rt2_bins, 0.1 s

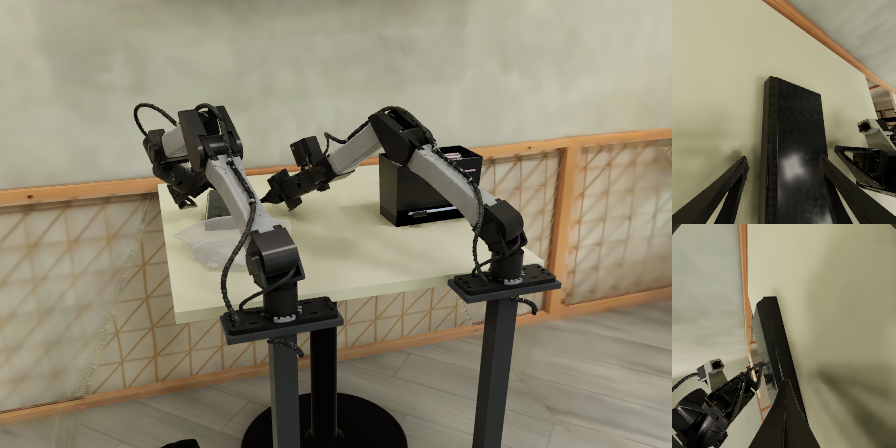R 582 137 32, 59 66 -47, -30 -36 -88, 0. L 607 284 53, 57 -54 -62, -14 -81 57, 72. Camera -1004 455 613, 88 -29 -37, -31 -95 0

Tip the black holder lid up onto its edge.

0 128 130 124 128 128 128 255 128 127 123 128 128 128 59
